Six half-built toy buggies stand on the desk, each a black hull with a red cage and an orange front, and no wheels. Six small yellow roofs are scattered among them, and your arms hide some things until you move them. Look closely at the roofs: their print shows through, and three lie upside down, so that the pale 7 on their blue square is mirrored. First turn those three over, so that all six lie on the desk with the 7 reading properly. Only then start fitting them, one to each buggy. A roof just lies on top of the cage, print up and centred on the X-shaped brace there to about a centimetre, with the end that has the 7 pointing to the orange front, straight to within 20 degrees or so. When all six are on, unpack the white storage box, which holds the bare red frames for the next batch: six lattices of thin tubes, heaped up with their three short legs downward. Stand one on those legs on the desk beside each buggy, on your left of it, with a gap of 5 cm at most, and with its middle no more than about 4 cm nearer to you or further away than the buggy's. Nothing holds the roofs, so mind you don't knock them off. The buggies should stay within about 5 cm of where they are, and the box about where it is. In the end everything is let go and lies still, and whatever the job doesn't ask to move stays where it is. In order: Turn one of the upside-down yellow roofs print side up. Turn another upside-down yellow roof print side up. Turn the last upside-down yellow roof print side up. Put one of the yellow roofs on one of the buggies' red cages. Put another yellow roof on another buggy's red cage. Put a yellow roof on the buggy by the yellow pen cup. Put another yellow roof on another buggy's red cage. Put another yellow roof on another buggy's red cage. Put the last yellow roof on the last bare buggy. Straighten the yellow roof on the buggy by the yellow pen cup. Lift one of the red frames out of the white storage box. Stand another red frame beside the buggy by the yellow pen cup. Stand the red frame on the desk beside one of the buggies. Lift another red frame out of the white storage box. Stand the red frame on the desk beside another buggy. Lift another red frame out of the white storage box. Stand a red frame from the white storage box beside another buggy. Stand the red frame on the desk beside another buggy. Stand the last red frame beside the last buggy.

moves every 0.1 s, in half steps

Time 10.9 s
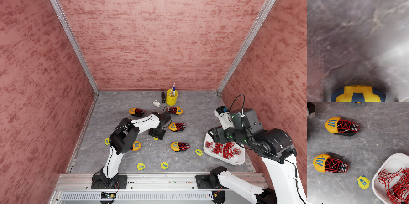C551 R576640322485581556596498528067 L509722346499600499591501459055

L499518498498500501494
L497518497497500500494
L497518497497500500494
L497518497497500500494
L497518497497500500494
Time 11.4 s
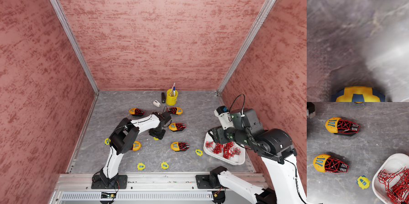C551 R576640322485581556596498528067 L509722347499600500591501459045

L496518495497500500494
L496518495496500501494
L496518495
L496518495
L498518494
L498518494
R485510507505492512500 L498498494496500501495
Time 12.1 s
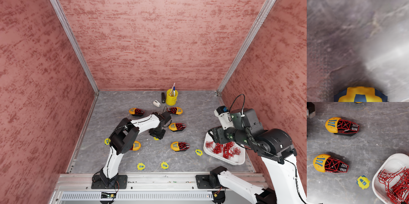C551 R576641323485581556596498529067 L509722347500600500591501459040

R470520515507486523500 L498478494497500500507
R456524519512480532500 L499468496498490488500
R443514525518474537500 L500458497501480473500
R434506527522468539506 L503450495502472462500
R434502530524466540506 L506442498502468453500
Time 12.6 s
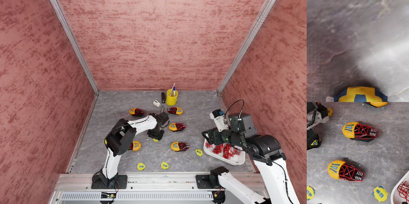C551 R570649325468576556592512536070 L507722344507600498594493466040

R433502533525466539506 L516434513507466449500
R434500530528464539500 L525428521512466446500
R431496527529464538500 L528424524513468444500
R434492527531464539500 L527424522512468443500
R434490527532462538500 L527424522511470441500
